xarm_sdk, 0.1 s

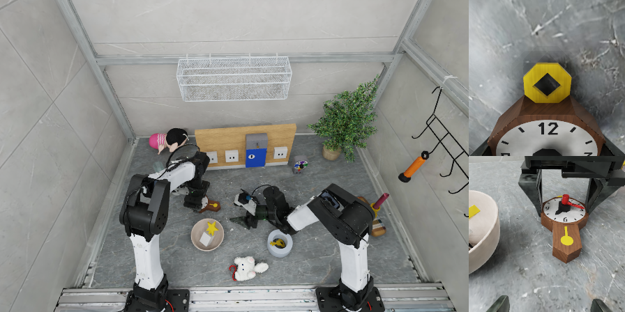R 292 55 42, 22 90 -37, 97 -23 1, 62. L 351 200 21, 1 0 -100, 97 -26 1, 76. Camera -132 49 879, 65 0 -76, -1 -100 -1
right.set_servo_cartesian([292.3, 54.6, 41.8, 179.1, -68.1, 77.3])
right.set_gripper_position(555)
left.set_servo_cartesian([351.2, 199.7, 20.5, 179.6, -0.2, 75.1])
left.set_gripper_position(685)

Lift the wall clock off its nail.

right.set_servo_cartesian([292.4, 54.7, 41.7, 179.1, -68.1, 77.4])
right.set_gripper_position(545)
left.set_servo_cartesian([351.2, 199.7, 20.6, 179.6, -0.2, 75.1])
left.set_gripper_position(611)
